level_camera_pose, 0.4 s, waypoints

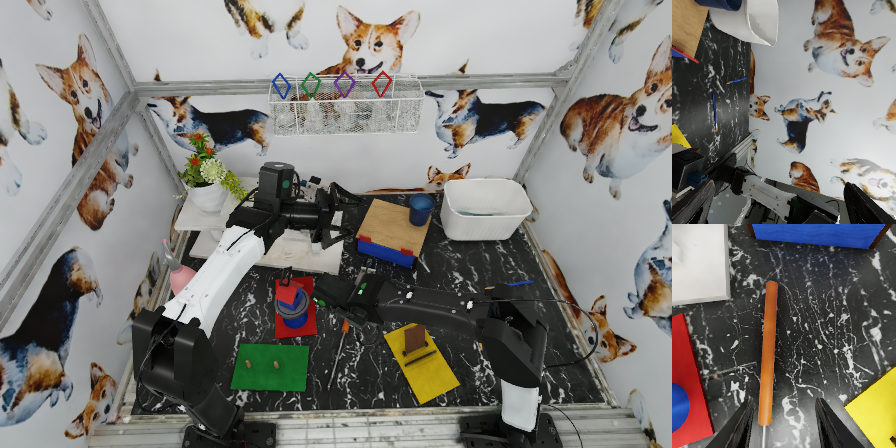R 51 782 407, 8 84 54, 97 6 -23, 45. L 32 547 482, 95 28 17, 27 -96 8, 89. Camera 884, -1 76 65, 100 1 0
R513696352508584554597506477045 L508637371595528517527404508089

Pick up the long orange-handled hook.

R505702343512588546596501473045 L508637371595528517527404508090
